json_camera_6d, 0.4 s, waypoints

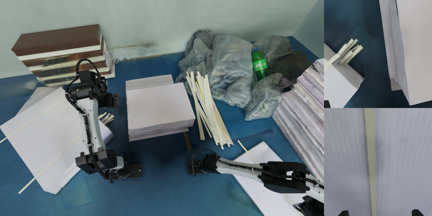R 632 433 685, -2 37 93, -87 45 -19, 59. L -278 -24 770, 1 12 99, 100 -6 0, 94. Camera 934, -3 -55 -83
{"right": {"position": [0.632, 0.433, 0.685], "rotation": [0.489, 0.815, -0.311, -0.872, 0.450, -0.192], "gripper": 0.059}, "left": {"position": [-0.278, -0.024, 0.770], "rotation": [-0.060, -0.991, 0.121, 0.998, -0.061, -0.002], "gripper": 0.094}}

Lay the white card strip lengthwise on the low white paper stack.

{"right": {"position": [0.635, 0.435, 0.683], "rotation": [0.493, 0.808, -0.322, -0.870, 0.455, -0.189], "gripper": 0.060}, "left": {"position": [-0.278, -0.024, 0.770], "rotation": [-0.060, -0.991, 0.121, 0.998, -0.061, -0.002], "gripper": 0.094}}
